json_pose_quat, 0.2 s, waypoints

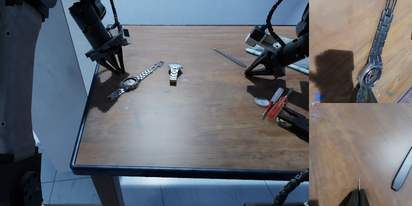R 433 -266 14, 27 65 -71, 92 -39 -1, 5. L 402 130 36, -20 -46 -87, -34 -80 50, 14. Camera -107 37 377, 74 -1 -67, -1 -100 1
{"right": {"position": [0.433, -0.266, 0.014], "rotation": [0.214, -0.770, -0.511, -0.316], "gripper": 0.005}, "left": {"position": [0.402, 0.130, 0.036], "rotation": [0.254, 0.946, -0.193, -0.053], "gripper": 0.014}}

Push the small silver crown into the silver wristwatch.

{"right": {"position": [0.432, -0.265, 0.014], "rotation": [0.210, -0.771, -0.512, -0.315], "gripper": 0.000}, "left": {"position": [0.401, 0.131, 0.034], "rotation": [0.252, 0.947, -0.192, -0.058]}}
